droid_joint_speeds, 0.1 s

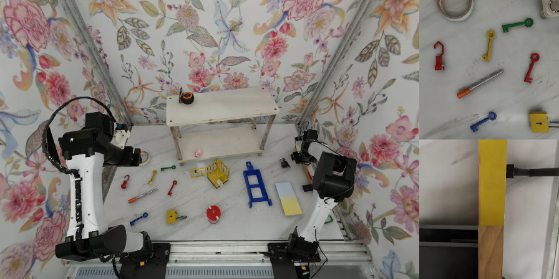R joints -18 119 83 -32 12 -23, 436 -478 28, 28 -29 -91, 2 -95 31, 10. L joints 11 81 107 -95 5 11, 254 343 318, 38 0 -93, -1 -100 0, 93. Camera -110 31 878, 64 1 -77, 0 -100 -1

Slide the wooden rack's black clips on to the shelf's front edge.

[0.04, -0.16, 0.25, -0.80, -0.01, 0.36, 1.00, 0.03, 0.39, 0.96, 0.26, -0.11, 0.11, 0.00]
